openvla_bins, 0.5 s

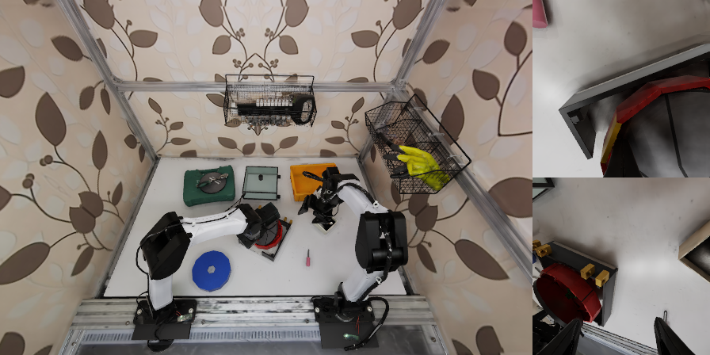R 163 156 877, -48 56 67, 83 54 14, 68. L -54 236 875, -4 43 90, 74 -59 32, 0. Camera 885, 0 -63 -78

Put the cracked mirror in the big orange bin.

95 130 123 140 61 120 156 126 122 132 128 128 127 0
